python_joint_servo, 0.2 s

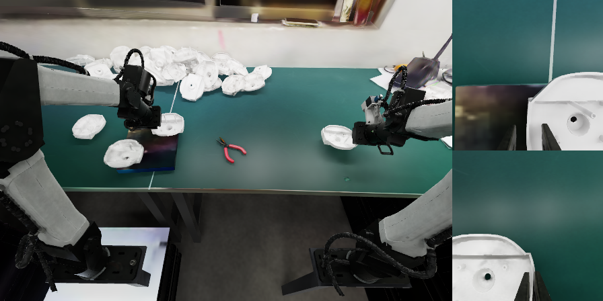R joints -22 97 49 -6 -11 -14, 384 -433 51, 61 -5 -79, -9 -100 -1, 5. L joints -9 104 64 -23 -8 -11, 421 267 61, 48 6 -88, 8 -100 -3, 25. Camera -86 3 563, 62 1 -79, 1 -100 0
right.servo_j([-0.385, 1.698, 0.853, -0.097, -0.187, -0.237])
right.gripper.move(0.005)
left.servo_j([-0.157, 1.810, 1.122, -0.395, -0.135, -0.197])
left.gripper.move(0.025)

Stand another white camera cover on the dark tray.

right.servo_j([-0.274, 1.555, 0.845, -0.205, -0.130, -0.160])
right.gripper.move(0.000)
left.servo_j([-0.155, 1.715, 1.207, -0.560, -0.141, -0.218])
left.gripper.move(0.026)
